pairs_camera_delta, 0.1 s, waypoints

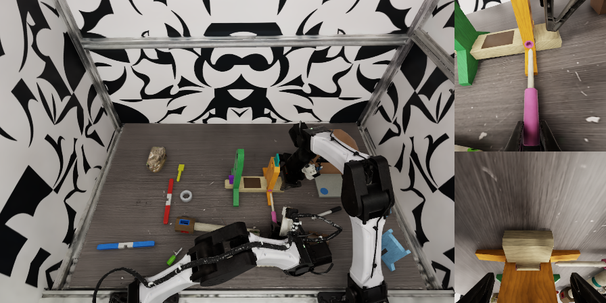R 204 101 975, -35 61 71, 5 77 -63, 79. L 168 254 897, -15 -35 92, 97 14 21, 15. Camera 882, 0 -63 -78

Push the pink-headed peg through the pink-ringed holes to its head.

R: position x=+5 y=-2 z=+7 rotation rx=+1.3 ry=+2.2 rz=-0.4 grip=+1 | L: position x=+0 y=+0 z=+0 rotation rx=-0.1 ry=-0.1 rz=+0.0 grip=-15
